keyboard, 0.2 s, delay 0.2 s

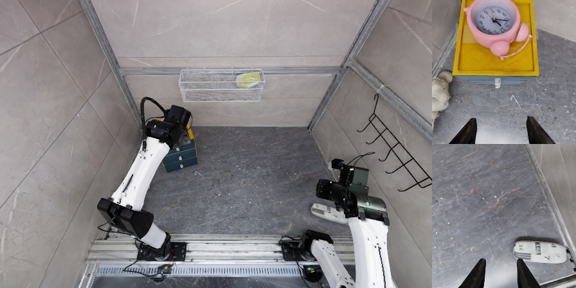R 424 647 324, 17 77 62, 97 0 -26, 33. L -170 557 495, -17 79 58, 94 -5 34, 52. Camera 875, -1 76 65, 100 1 0

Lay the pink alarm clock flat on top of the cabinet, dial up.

R> x1 L> x1
